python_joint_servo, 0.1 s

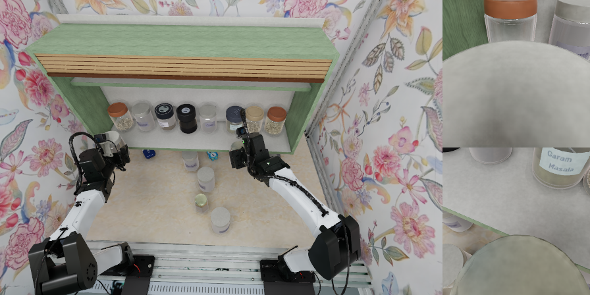R joints 28 81 72 -28 5 4, 380 -117 250, 73 30 -62, 38 -92 0, 68. L joints 16 68 42 10 7 0, 390 397 247, 95 15 -27, 16 -99 2, 79. Camera -116 -58 891, 63 2 -78, 3 -100 0
right.servo_j([0.490, 1.419, 1.251, -0.493, 0.083, 0.064])
right.gripper.move(0.068)
left.servo_j([0.282, 1.186, 0.734, 0.179, 0.122, 0.008])
left.gripper.move(0.079)

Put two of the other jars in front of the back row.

right.servo_j([0.484, 1.404, 1.276, -0.489, 0.095, 0.066])
right.gripper.move(0.028)
left.servo_j([0.288, 1.159, 0.740, 0.149, 0.140, 0.023])
left.gripper.move(0.038)
